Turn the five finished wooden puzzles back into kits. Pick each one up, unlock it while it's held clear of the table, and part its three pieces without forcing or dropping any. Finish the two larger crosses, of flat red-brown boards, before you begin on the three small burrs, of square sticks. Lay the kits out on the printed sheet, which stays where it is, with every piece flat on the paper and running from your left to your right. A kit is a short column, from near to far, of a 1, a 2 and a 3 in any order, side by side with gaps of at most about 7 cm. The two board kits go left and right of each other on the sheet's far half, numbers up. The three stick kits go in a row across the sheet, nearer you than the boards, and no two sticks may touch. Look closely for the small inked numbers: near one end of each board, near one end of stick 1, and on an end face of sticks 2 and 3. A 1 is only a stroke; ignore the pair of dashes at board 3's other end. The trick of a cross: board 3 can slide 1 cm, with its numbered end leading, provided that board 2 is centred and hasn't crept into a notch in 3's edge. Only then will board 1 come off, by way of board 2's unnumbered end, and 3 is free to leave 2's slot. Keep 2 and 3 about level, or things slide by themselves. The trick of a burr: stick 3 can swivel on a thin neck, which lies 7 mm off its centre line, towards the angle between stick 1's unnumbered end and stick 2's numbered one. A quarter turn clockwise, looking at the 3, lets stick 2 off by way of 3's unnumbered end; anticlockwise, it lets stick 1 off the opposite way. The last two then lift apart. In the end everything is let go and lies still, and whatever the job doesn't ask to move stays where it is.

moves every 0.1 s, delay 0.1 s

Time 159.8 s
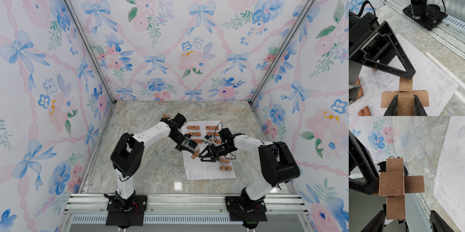C551 R540697328407532479531595505056 L533691333572559463441524423018

R497489506503502504500
R497489504503501504500
R498489504504501504500
R498488504504500504500
R498490503503500504500
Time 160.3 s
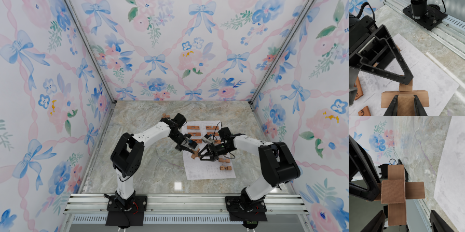C551 R539697329407531481530595505056 L533691333572559463441524423018

R499493502502500503500
R499496502
R499497502
hold
hold
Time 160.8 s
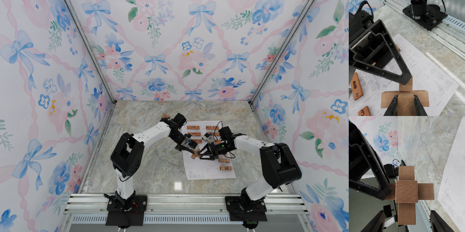C551 R539695330406528482527596507056 L533691333572559463441524423018

hold
R500500500500500500460
R500500500500500500460
R500500500500500500478
hold
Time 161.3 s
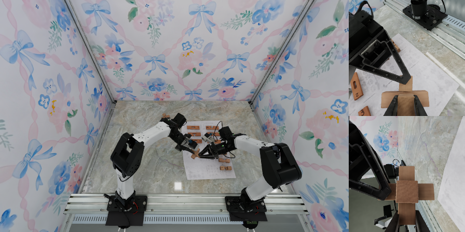C551 R539695330406528482527596507018 L533691333572559463441524423018

hold
hold
R500500500500500500490
R500500501500500500490
R500500500500500500491
hold
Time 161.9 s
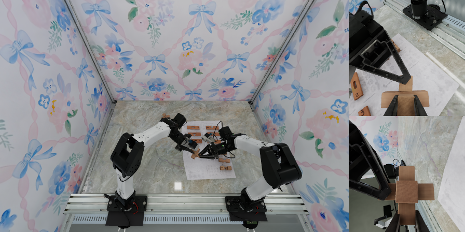C551 R539695330406528482527596507018 L533691333572559463441524423018

hold
L499500500498493500490
L500500501496486499490
L499501501492474499490
L500499503490466498490
L501499505486457498490
R502500502 L502499508483450497490
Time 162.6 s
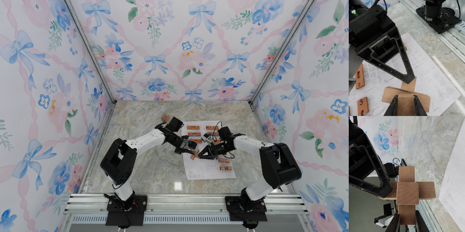C551 R538695329406528480527596507018 L532691332580556478461521411018

R502501503 L502500510480445496490
R502501504 L500501510477441495490
R502502505502502499490 L499502510476440494490
R502502505503501499490 L497502510477440493490
R502502505503501499490 L495503510479444493490
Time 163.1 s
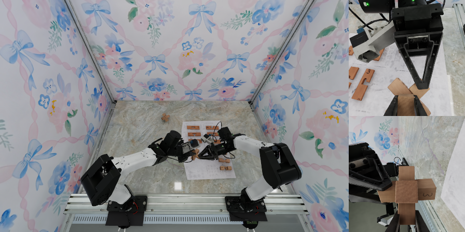C551 R538694328406527480527596505018 L533690332581555522523504403018

R501502504503501499490 L494503507481448492490
R500501502503500499490 L494503505485456492490
R499501502 L493502503487463493490
L495501502491475495490
L496502502494485497490
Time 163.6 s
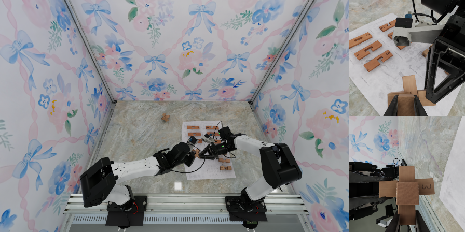C551 R538694329406528481527596505018 L533690334562557553571488430018

L498503501496492498490
L499504500497496499490
R500502499 L500504499498497500521
R500502499 L500504499499498500521
R500501498 L500503500500499500516
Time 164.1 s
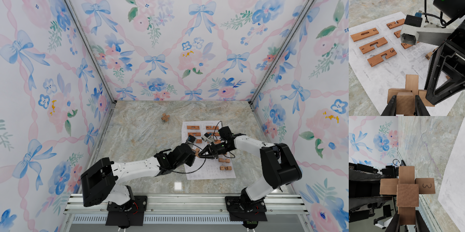C551 R538695330406529482528596509018 L533690333559559555576483437029

R500498496497500501490 L499500505
R500497495496500501490 L498499505
R500497495496500501490 L499498505
R500497495496500501490 L497496502
R500497496497500501490 L496494500
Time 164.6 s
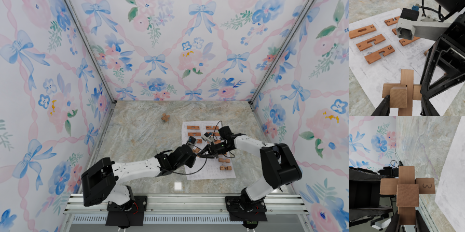C551 R538695330406530483529595510018 L533691332559559554576483437038

R499498497 L491490494
R499498497 L486486490
R500497501497501501490 L476481487503500501500
R500495504496503501490 L469483484504501504500
R502492514493507500490 L458487488511505513500
